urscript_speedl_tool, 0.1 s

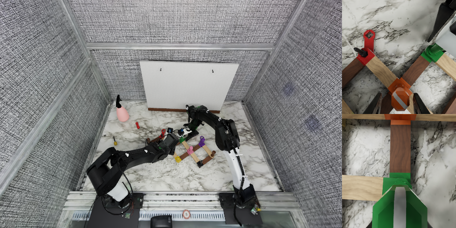R 102 868 500, -41 87 -29, -57 0 82, 34. L -14 815 419, 14 77 62, 97 2 -25, 43. Camera 886, 0 77 64, 100 0 0

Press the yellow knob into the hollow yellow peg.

speedl(in_tool([0.005, -0.003, 0.003, -0.02, 0.00, 0.02]), a=5) # right
rq_move(158) # right
speedl(in_tool([0.001, -0.011, 0.001, -0.03, -0.05, 0.01]), a=5) # left
rq_move(135) # left
